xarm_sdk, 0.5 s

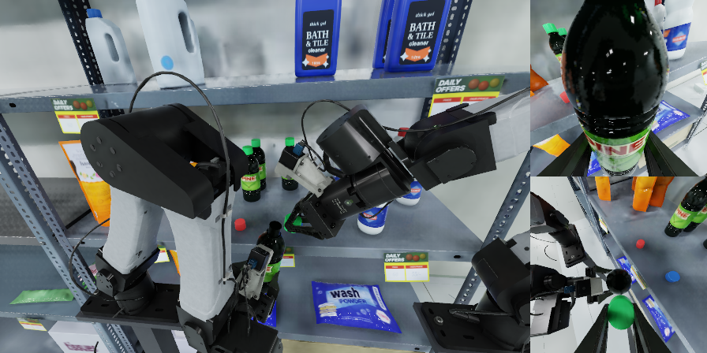R 83 10 158, 31 68 -67, 89 -45 -4, 30. L 100 78 10, 94 -31 -12, -33 -92 -23, 60. Camera -255 11 420, 89 13 -45, 12 -99 -5
right.set_servo_cartesian([83.3, 10.1, 157.9, -176.5, -48.1, 60.3])
right.set_gripper_position(276)
left.set_servo_cartesian([100.4, 77.8, 9.5, -118.4, -75.0, -80.5])
left.set_gripper_position(550)

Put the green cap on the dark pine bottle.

right.set_servo_cartesian([83.6, 11.0, 160.1, -176.3, -48.5, 60.2])
right.set_gripper_position(0)
left.set_servo_cartesian([99.6, 76.6, 6.9, -122.8, -74.8, -76.2])
left.set_gripper_position(179)
